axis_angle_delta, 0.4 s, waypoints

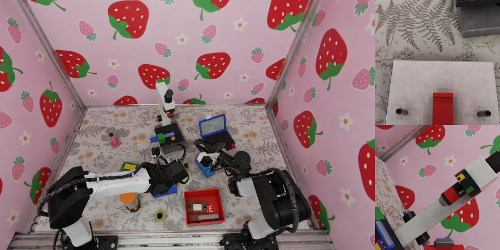R 323 -120 211, 59 79 13, 41 -44 80, 23. L 269 52 92, 69 17 -70, 23 -97 -1, 23. Camera -141 -67 884, 64 -1 -77, -2 -100 -1

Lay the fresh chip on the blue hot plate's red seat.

right rotation: -0.09 -0.08 0.99 0.1; gripper: 0.0
left position: 1.9 0.0 -2.2; rotation: -0.63 0.17 -0.76 1.3; gripper: 0.0
